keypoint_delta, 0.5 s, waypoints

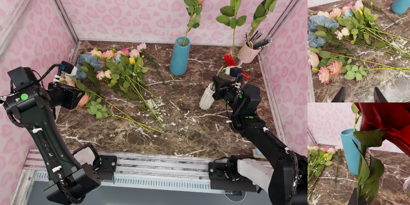R 264 660 452, -39 18 90, 92 15 36, 1. L -284 592 350, 29 72 63, 91 -2 -40, 39. Camera 871, 0 89 46, 100 0 0

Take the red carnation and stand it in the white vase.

R501502500504495503496493500 L500500500504500498496500502
